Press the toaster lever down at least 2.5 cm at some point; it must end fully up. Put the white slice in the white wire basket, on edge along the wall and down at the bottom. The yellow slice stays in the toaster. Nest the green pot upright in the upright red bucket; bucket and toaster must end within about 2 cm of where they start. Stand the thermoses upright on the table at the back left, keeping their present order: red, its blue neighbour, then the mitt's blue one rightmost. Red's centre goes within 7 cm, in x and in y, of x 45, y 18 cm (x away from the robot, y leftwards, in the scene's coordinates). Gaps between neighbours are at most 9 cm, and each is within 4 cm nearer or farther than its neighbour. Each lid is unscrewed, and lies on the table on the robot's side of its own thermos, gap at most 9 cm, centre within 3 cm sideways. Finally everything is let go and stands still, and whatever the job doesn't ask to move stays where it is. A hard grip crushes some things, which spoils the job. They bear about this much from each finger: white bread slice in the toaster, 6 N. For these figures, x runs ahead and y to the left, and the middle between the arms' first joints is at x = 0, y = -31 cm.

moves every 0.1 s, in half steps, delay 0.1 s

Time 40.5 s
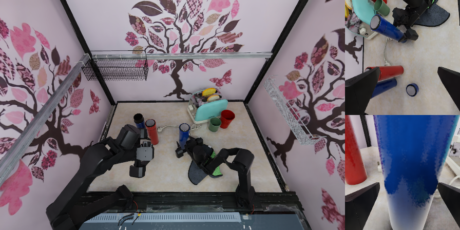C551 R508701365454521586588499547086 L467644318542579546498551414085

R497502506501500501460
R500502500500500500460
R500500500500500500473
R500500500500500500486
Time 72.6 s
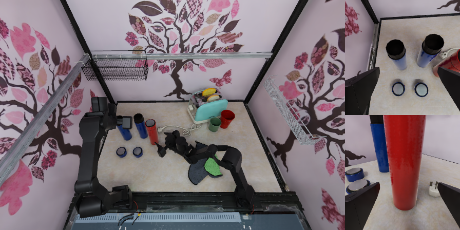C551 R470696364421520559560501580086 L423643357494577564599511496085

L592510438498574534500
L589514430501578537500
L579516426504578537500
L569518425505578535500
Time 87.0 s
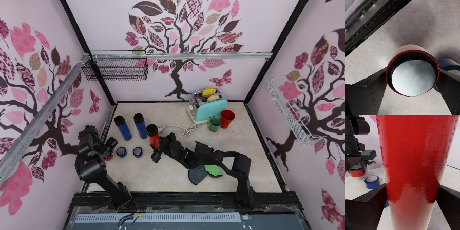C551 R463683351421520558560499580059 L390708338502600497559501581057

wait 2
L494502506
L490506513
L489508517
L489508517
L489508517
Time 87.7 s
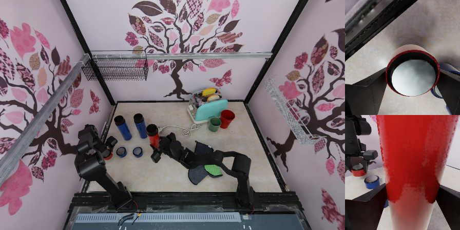C551 R463683351421520558560499580059 L388709340502600497559501581057

L489508517
L488510519
L489510517
L488510516
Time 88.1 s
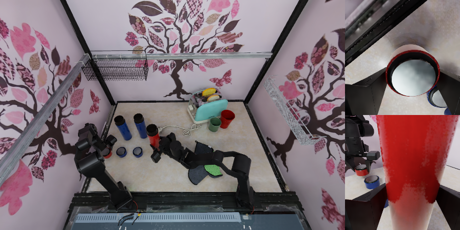C551 R463683351421520558560499580059 L386711344502600497559501581057

L488512516
L490514516
L492516514
L493518510
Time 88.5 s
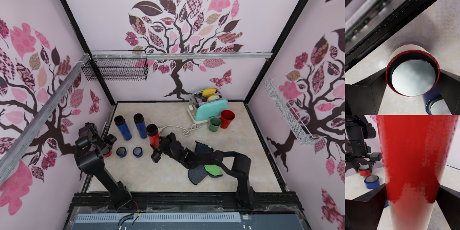C551 R463683351421520558560499580059 L384713346503600497559501581057

L495518509
L496512504501500501521
L499504501500502500521
L500502500500500500516
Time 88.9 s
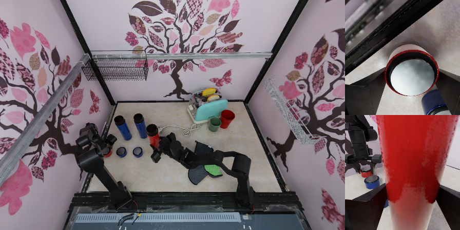C551 R463683351421520558560499580059 L383716348502600497559501581070

hold
hold
hold
hold
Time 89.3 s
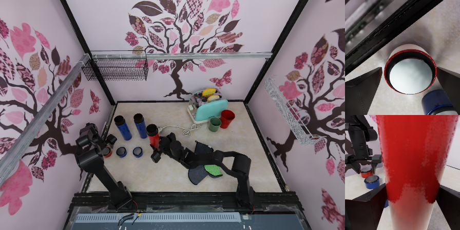C551 R463683351421520558560499580059 L383716348502600497559501581078

hold
L513454495
L524410492
L535400489507512501500
L542416488513524501500
L548430488517534502500
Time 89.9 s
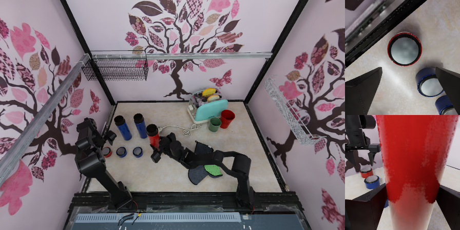C551 R463683351421520558560499580059 L388701346501600500562499578078

L549434486518536504500
L553438485520536502500
L556438487520536502500
L559440487520536502500
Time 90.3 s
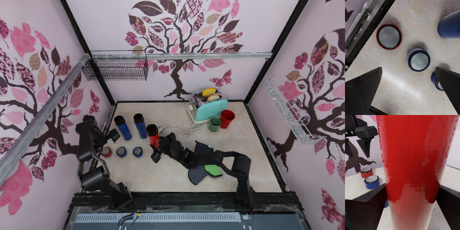C551 R463683351421520558560499580059 L399686344502599515581490557078

L562442487518536504500
L562444487518538504500
L563446489518536504500
L565446490518536501500
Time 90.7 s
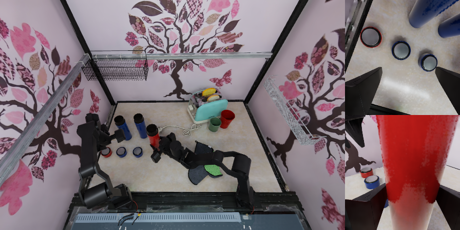C551 R463683351421520558560499580059 L410676342504596526592486536078

L566448491520536502500
L568448493520536502504
L568448493518536504500
L569450494518536504500
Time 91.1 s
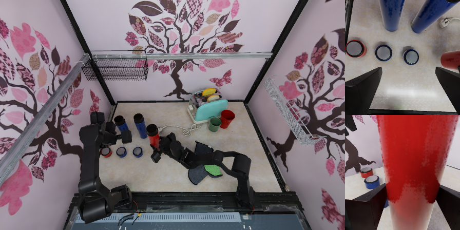C551 R463683351421520558560499580059 L425664340512592538599484507080

L569452497520536502500
L571454498520536502500
L571454501520536502500
L555466503514528502500
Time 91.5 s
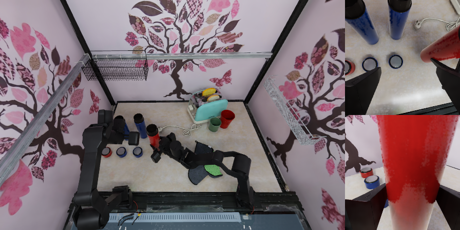C551 R463683351421520558560499580059 L437656340520587545598486483080

L535478503510518501500
L526484502507512501500
L527486504507512501500
L527484504507514501500
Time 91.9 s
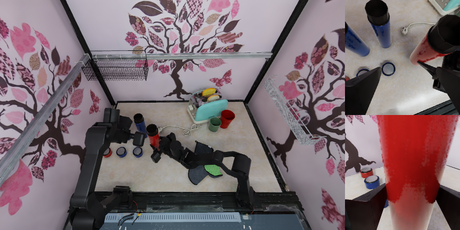C551 R463683351421520558560499580059 L446651340526584548594489468080

L521486504506512503500
L521486504507510501500
L524488506507512501500
L527488506507512501500
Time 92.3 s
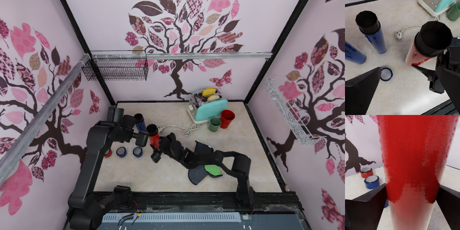C551 R463683351421520558560499580059 L450648341529582550592492461080

L524488506506512500500
L521490507504510501500
L518490504504508501500
L517492502504508501500
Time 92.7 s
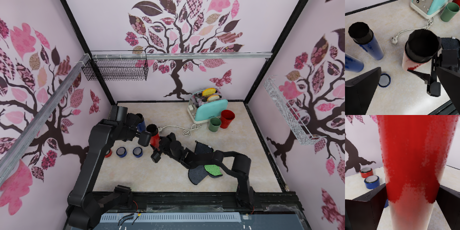C551 R463683351421520558560499580059 L455646342532580551589494454080

L514494505504508501505
L513494507504506501505
L513494507503506500500
L511494505503506500500
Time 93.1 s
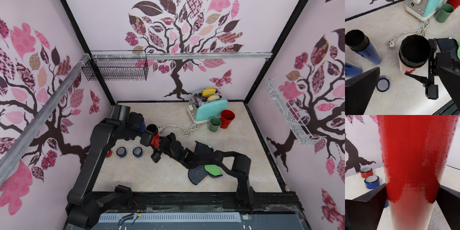C551 R463683351421520558560499580059 L457645343534579551586495450084

L511496505503506500500
L511496505503506500500
L510496504
L510496504501504501500
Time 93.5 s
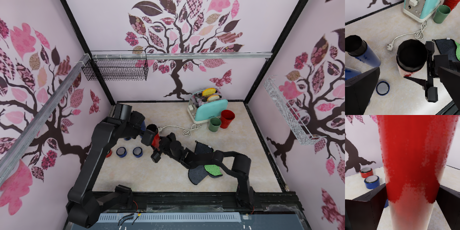C551 R463683351421520558560499580059 L460644344536578551584497446084

L507498504501504501500
L507496504503504500500
L509496505503504500500
L509496505503504500500
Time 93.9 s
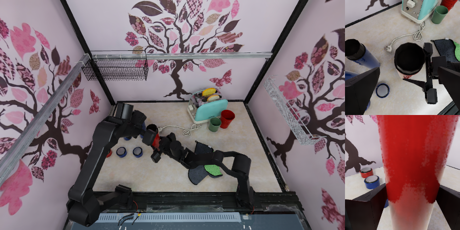C551 R463683351421520558560499580059 L461644345537577551583497444084

L510498504501504501500
L509496503503504500500
L509498503501504501500
L507498504
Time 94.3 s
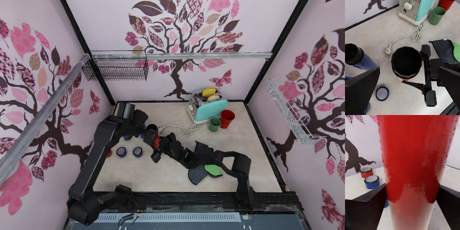C551 R463683351421520558560499580059 L463643345538577552581498442084

L503498503
hold
hold
hold
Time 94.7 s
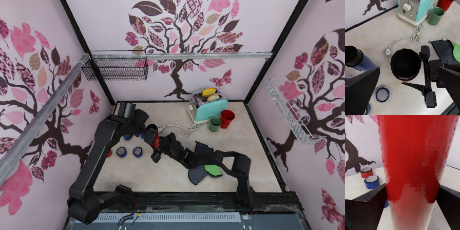C551 R463683351421520558560499580059 L464643346539577551581499441084

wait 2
L503510506
L506520511
L507526515
L507526515
L509524514
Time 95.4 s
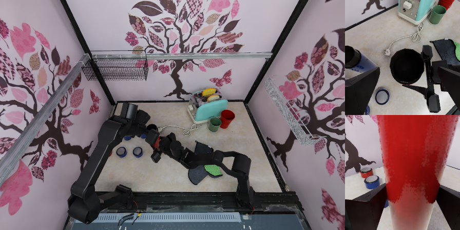C551 R463683351421520558560499580059 L465647348538577551581499441084

L507526513
L507526513
L509526514
L507524515
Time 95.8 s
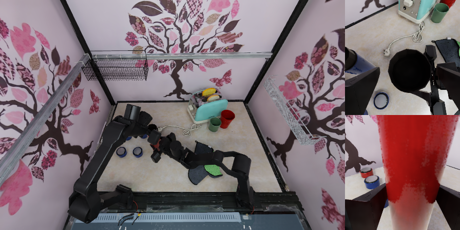C551 R463683351421520558560499580059 L466652350538577551581499441084

L503514508
L502504504501500499460
L501500499501502499460
L500500500500500500473
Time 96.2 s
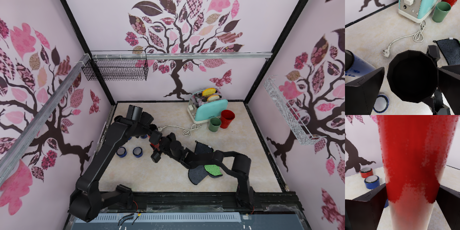C551 R463683351421520558559499580059 L467654352538577551581499441065

L500500500500500500485
L500498500500500500486
L500500500500500500486
R500502500500500500528
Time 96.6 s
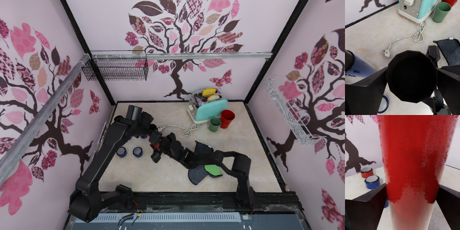C551 R463683351421520558559500580059 L467654352538577552581499441058

R500502500500500500528
R500500500501500499522
hold
hold
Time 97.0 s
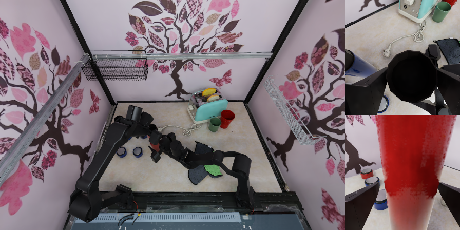C551 R463683351421519558559500580087 L466654352538577551581499441058

hold
hold
R506496494
R512492490
R515488490
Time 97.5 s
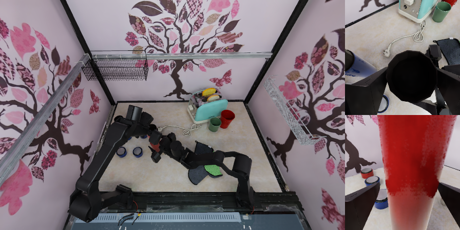C551 R464682350421519558559499581086 L467654352538577551581499441058

R514490488
R512490490
R511494491
R510494493
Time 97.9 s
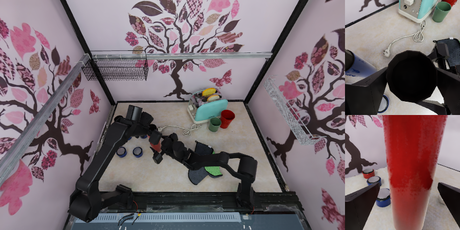C551 R467680348421519558559499581086 L467654352538577551581499441058

R508494494
R508494494
R507492496
R507494496
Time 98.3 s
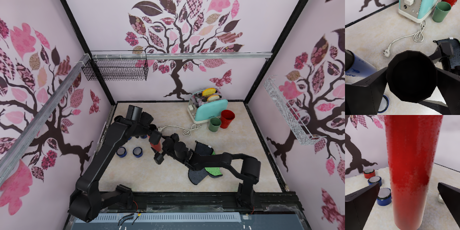C551 R468679347421519558559499581086 L467654352538577551581499441058

R507494496
R506496494
R506496494
R507494496
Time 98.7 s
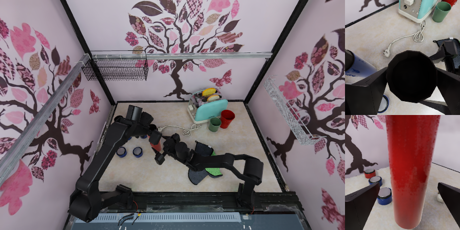C551 R470677346421519558559499581086 L467654352538577551581499441058

R507494496
R507494496
R507496496
R507494496
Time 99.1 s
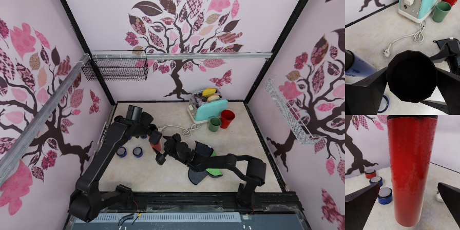C551 R471677345421519558559499581086 L467654352538577551581499441058

R506498497
hold
hold
hold
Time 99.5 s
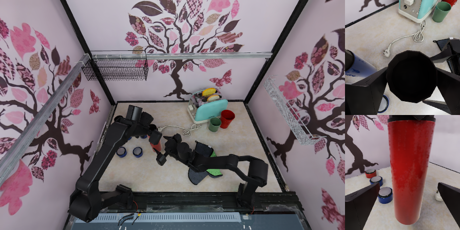C551 R471676345421519558559499581086 L467654352538577551581499441058

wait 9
L490500504500496500490
L461500512500482500490
L418500522500464500490
L380500524500448500490
L352502516499436501490
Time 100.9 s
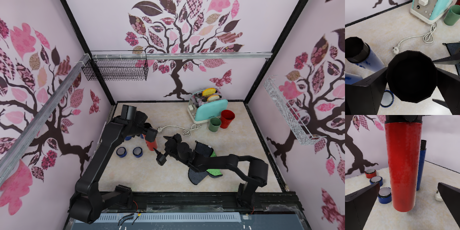C551 R471676345421519558559499581086 L452654356527577559591499459058

L336502501499430501490
L330502484500426500490
L338500467500426500490
L355500455500432500490
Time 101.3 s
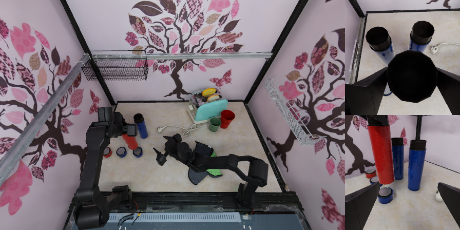C551 R471676345421519558559499581086 L423654354498577564600500503058

L379500451500442500490
L410502455500454500490
L447500469500472500490
L480500486500488500490
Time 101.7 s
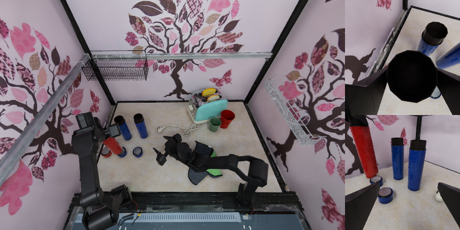C551 R471676345421519558559499581086 L401654346475577559592500539058

L496502496
hold
hold
hold
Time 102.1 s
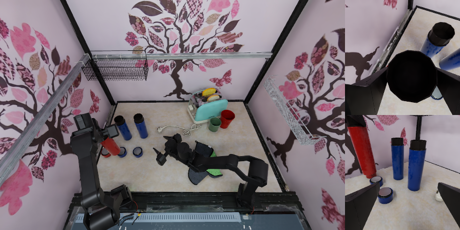C551 R471676345421519558559499581086 L400654345473577558591500542058

hold
L496500510500504500490
L487500540500510500490
L473502574499516499490
L461512604499522499490
L450522619500524500490
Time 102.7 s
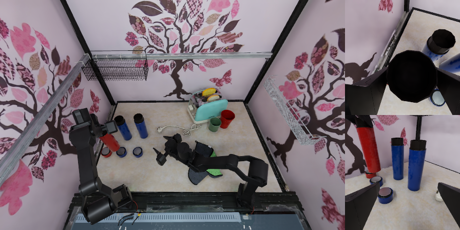C551 R471676345421519558559499581086 L396655355478577559594500535058

L446534620501526501490
L446542609501524501490
L455540587500520500490
L472528553500512500490
